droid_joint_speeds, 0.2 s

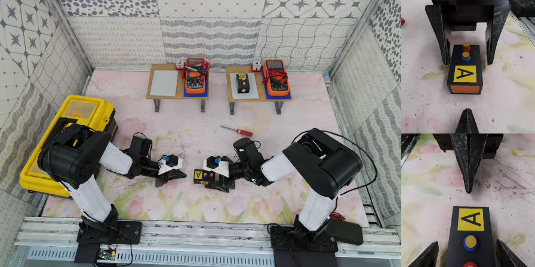R joints 39 103 27 30 -42 -35, 195 -8 26, -1 85 -53, 100 1 -1, 66. L joints -19 100 21 21 58 55, 198 87 27, -1 -90 -43, -100 1 0, 0. Camera -143 -3 863, 53 3 -85, 3 -100 -2

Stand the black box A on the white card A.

[-0.10, -0.65, 0.05, -0.70, -0.03, -0.04, 0.29, -0.16, -0.62, 0.15, -0.66, -0.19, -0.16, 0.55]
